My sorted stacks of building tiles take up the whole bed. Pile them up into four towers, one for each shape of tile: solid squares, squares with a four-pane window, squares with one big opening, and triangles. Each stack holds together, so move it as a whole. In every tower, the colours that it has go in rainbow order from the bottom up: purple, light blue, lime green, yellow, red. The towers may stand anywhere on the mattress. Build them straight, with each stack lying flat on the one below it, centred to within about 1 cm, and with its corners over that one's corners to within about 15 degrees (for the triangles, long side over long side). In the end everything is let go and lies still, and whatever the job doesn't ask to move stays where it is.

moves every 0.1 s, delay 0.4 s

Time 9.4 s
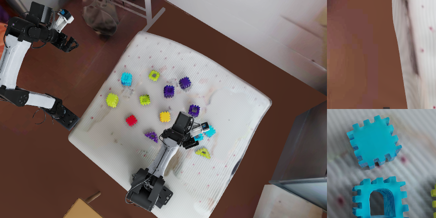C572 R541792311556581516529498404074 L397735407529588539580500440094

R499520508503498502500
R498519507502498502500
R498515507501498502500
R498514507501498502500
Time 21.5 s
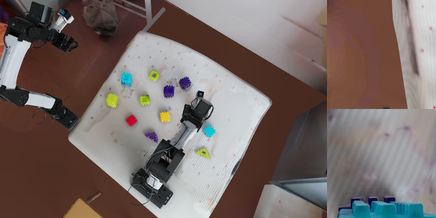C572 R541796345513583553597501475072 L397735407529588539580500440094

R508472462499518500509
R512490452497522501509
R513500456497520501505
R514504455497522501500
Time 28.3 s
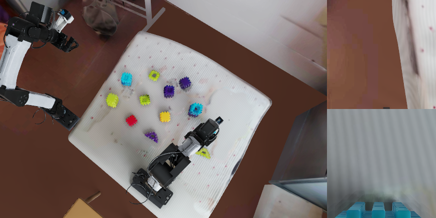C572 R560809320543583537565500424048 L397735407529588539580500440094

R502439502501501499490
R503419505502503498490
R501413504502504498490
R488425511499505501490
R475439518497506503490
R465465526496506504490
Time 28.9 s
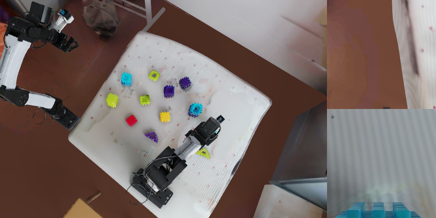C572 R561796321543582537564500423048 L397735407529588539580500440094

R464482528496506504490
R469496526496508504490
R480501517496508503490
R482500520498508501490
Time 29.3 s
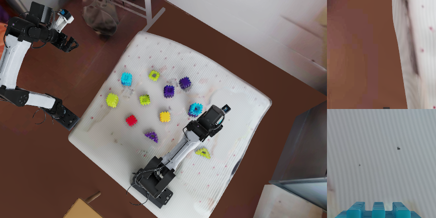C572 R558773329547580537562501421048 L397735407529588539580500440094

R482498524500508500490
R479497533501508499490
R482496528501506499490
R482497527500507499490
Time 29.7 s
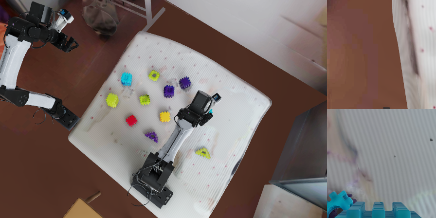C572 R549775336545583532558500419048 L397735407529588539580500440094

R482497527500508498490
R480498533500508498490
R481499526500506498490
R481499524500506499490
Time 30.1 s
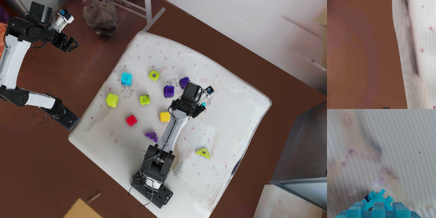C572 R542776346546584531556500417048 L397735407529588539580500440094

R482498525499507498490
R479498532500507498490
R480499526499506498490
R480503523498506499490
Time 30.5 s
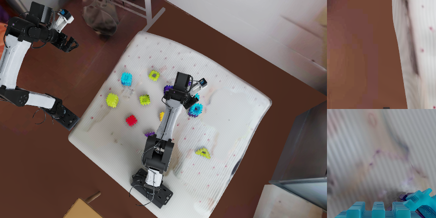C572 R535778356547583529552500415048 L397735407529588539580500440094

R482504523498506498490
R482505528498506498490
R483505521498505498490
R488509517497504498490
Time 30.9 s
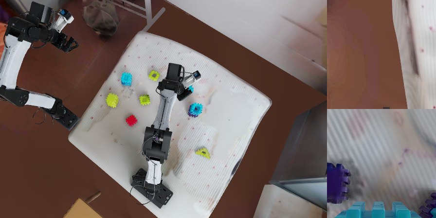C572 R529778366548583528549501413048 L397735407529588539580500440094

R495510511497504498490
R499510512498504497490
R499510510498503497490
R497507508498502497490
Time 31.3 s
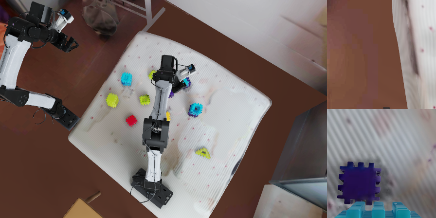C572 R523782376549583526545502411048 L397735407529588539580500440094

R496504507498501498490
R498502506498501498490
R499503504498501497490
R501505502498501497490
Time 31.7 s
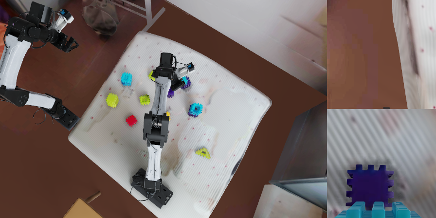C572 R524786380550583524542501409048 L397735407529588539580500440094

R502507501498501497490
R501505502498500498490
R501503502
R501501501
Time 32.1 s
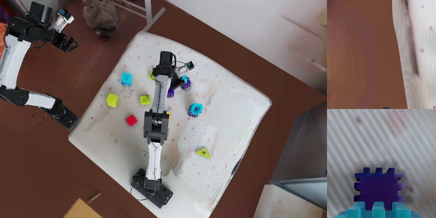C572 R524788382550583524542501409048 L397735407529588539580500440094

hold
R500498502
R500498502
R500498502
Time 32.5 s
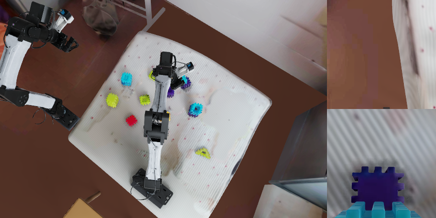C572 R524789382550584523542500409048 L397735407529588539580500440094

R500498502
R500498502
R500498502
R500498502
R499498502
R499498502
R500498502
R500498502
R500498502
R500498502
R500498502
R500498502
R500498502
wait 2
R500500498
R499500498
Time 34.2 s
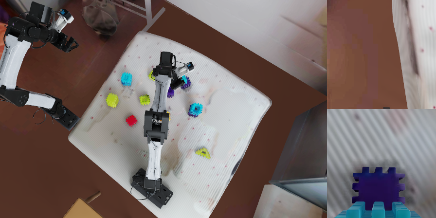C572 R524789383550583524542501409048 L397735407529588539580500440094

R499500499
R498500499
hold
hold
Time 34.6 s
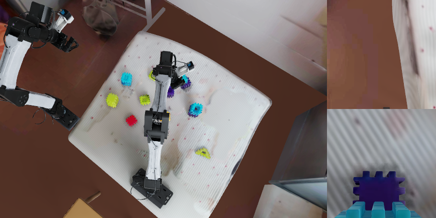C572 R525789383551583523541499409048 L397735407529588539580500440094

R505505504
R510508507
R511508507
R511510506
R512509505
R512508506
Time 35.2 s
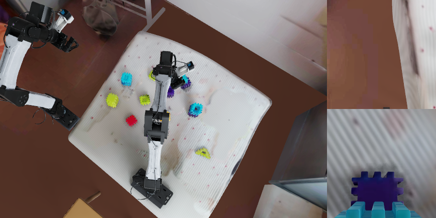C572 R525790384552583523542499409048 L397735407529588539580500440094

R511507507
R508504506
R506505506
R504505506
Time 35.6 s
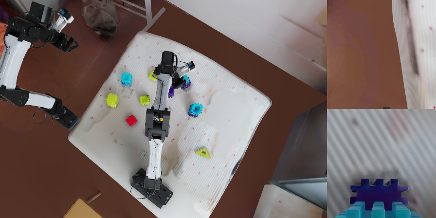C572 R527793384552583521542497409048 L397735407529588539580500440094

R504508505
R504510503
R503510502
R503510500
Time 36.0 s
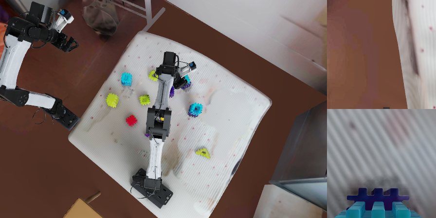C572 R528795385552583521542497409048 L397735407529588539580500440094

R503510499
R503509498
R503509498
R503509498
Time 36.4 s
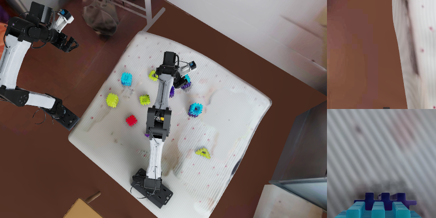C572 R528795387552582523542499409048 L397735407529588539580500440094

R503509498
R503509498
R503509498
R503509498
R503509498
R502508498
R500505499
R498503501
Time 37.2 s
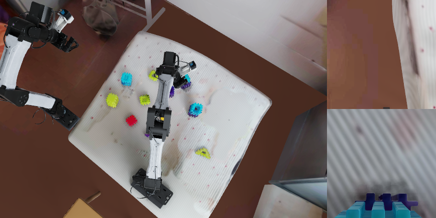C572 R529795387552582523542499409048 L397735407529588539580500440094

R498501501
R497501501
R498501501
R497501501
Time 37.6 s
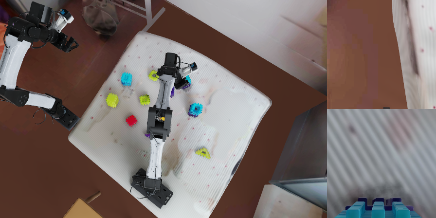C572 R530797386552582522542498409048 L397735407529588539580500440094

R498501500
R498501501
R498501501
R498501500
R498501501
R498501500
R498500500
R496501501
R495500501
R495500501500499501535
R496500501501499501535
R496500501500499501524
R496500501
R496499501
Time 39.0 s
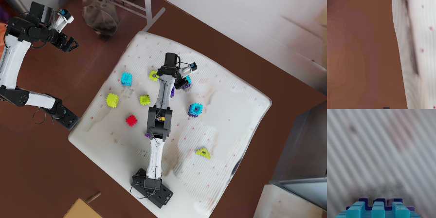C572 R530797386552582522542498409053 L397735407529588539580500440094

R495499501
R496487501
R496476501
R495458501500498501500
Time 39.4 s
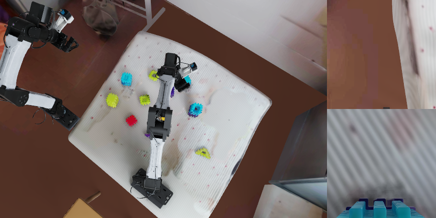C572 R530798386552582522542498409081 L397735407529588539580500440094

R494445500500497501500
R481453491499493502500
R468469482497490502500
R468486478494490502500
R459482484499488502500
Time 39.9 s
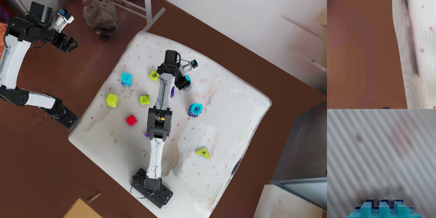C572 R530787388553581525542501409081 L397735407529588539580500440094

R455475490504486501500
R451475487505484501500
R461472494507487501500
R460474503509487502500
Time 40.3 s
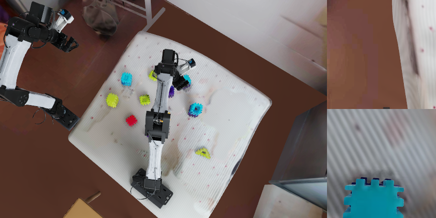C572 R524786383550584523549494413081 L397735407529588539580500440094

R458478508508486502500
R452483506506484502500
R458483505505486502500
R459482511506486502500
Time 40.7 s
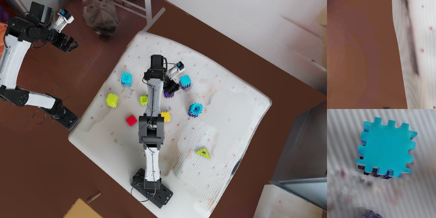C572 R512784378546584529560494420081 L397735407529588539580500440094

R461481518506486502500
R457482523506485502500
R463483521506487502500
R468495523505488502500
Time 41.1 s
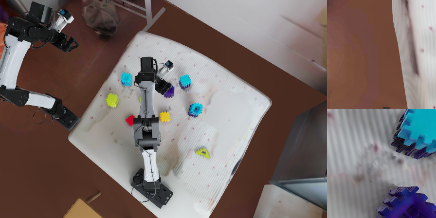C572 R499786379541584535571494430081 L397735407529588539580500440094

R476507520502490502500
R481512521501491502500
R482509520502492502500
R481503518503493502500
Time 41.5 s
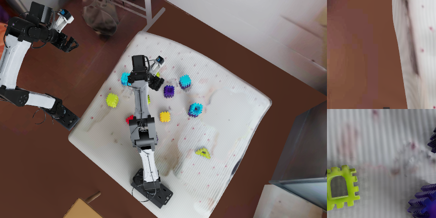C572 R490783384536583543579497439081 L397735407529588539580500440094

R482496515504494502500
R484495514504495502500
R487497512504496502500
R490499511503497503500
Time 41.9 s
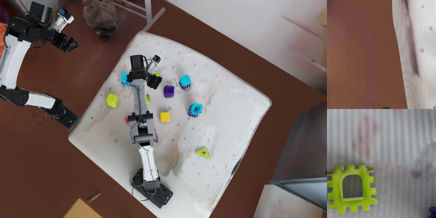C572 R488790388534584542582495443081 L397735407529588539580500440094

R491501511503497503500
R491501511503497502500
R492499510503497502500
R492496509503497502500
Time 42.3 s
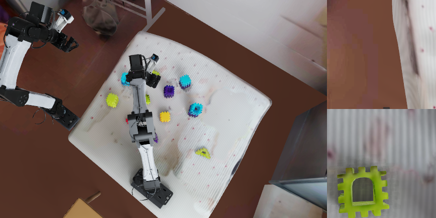C572 R486791390533583544583496445081 L397735407529588539580500440094

R492494507503498502500
R492493507503498502500
R493493506503498502500
R493493506503498502500
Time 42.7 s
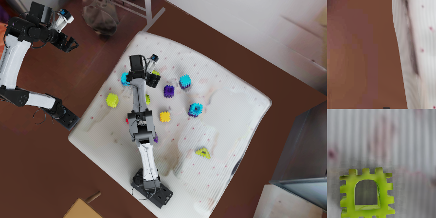C572 R486794391533583545584496446081 L397735407529588539580500440094

R493493505503499502500
R493494505502499502500
R493494504502499502500
R493494504502499502500
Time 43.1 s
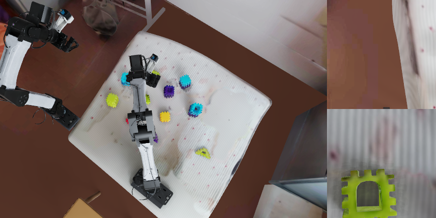C572 R486793392532583545584496447081 L397735407529588539580500440094

R493494504502499502500
R493494504502499502500
R493494504502499502500
R494494504502499502500
R494495504
R495497502
R496499501
R496500500
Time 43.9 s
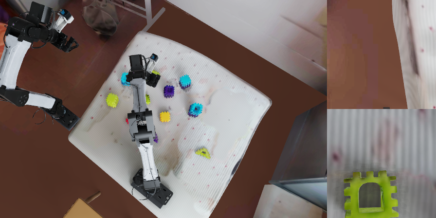C572 R486793392532583546585497447081 L397735407529588539580500440094

R496500500
R496500500
R496500500
R497500500
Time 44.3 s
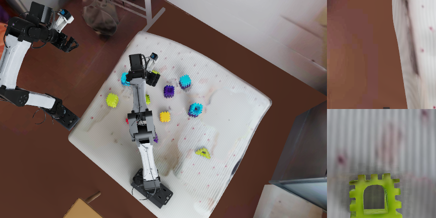C572 R485792393531583547585498447081 L397735407529588539580500440094

hold
hold
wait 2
R503505508
R506512515
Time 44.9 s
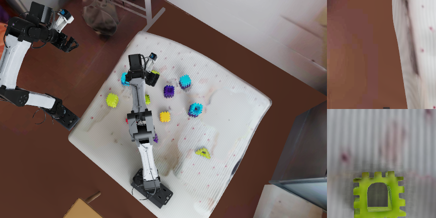C572 R484792393530583547585498448081 L397735407529588539580500440094

R509524520500499500500
R510535519
R511538513
R510534509
R507523506
R505518503
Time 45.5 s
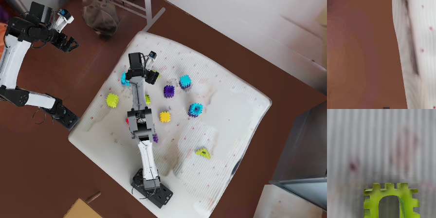C572 R484798398529583547586499448081 L397735407529588539580500440094

R505514501501500500460
R506512499499500500460
R506510498499500500469
R506510497498500499483
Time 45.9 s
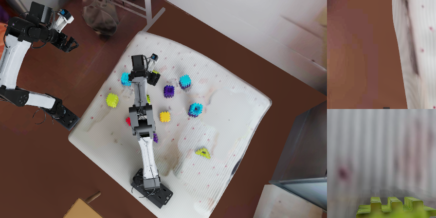C572 R485806400529583548586500448081 L397735407529588539580500440094

R506510497498500499483
R506510497498500499483
R506500497
R507490496
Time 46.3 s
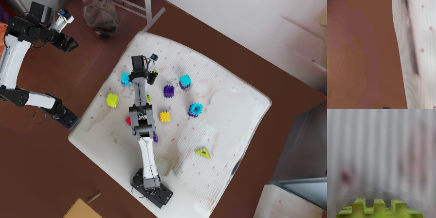C572 R485807401529582549586501448050 L397735407529588539580500440094

R506469497
R506448497498499499490
R511431493500497499490
R516425485500496499490
R524438470498495499490
R530444465500496499490
